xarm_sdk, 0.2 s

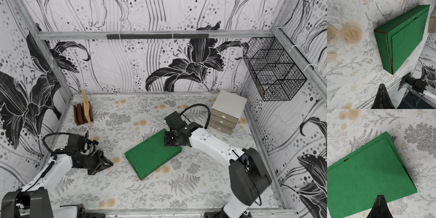R 327 -72 117, 36 26 -89, 14 -96 -23, 0. L 222 204 94, 19 -69 -70, 26 -65 71, 0. Camera -117 -38 910, 63 0 -78, -1 -100 0
right.set_servo_cartesian([327.0, -72.2, 116.9, -165.8, -22.9, 2.9])
right.set_gripper_position(0)
left.set_servo_cartesian([222.5, 204.0, 93.8, 134.6, 3.3, 18.8])
left.set_gripper_position(0)

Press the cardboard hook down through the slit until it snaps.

right.set_servo_cartesian([330.5, -69.4, 136.2, -163.8, -25.5, 2.3])
left.set_servo_cartesian([220.6, 204.8, 91.3, 135.3, 3.9, 18.7])
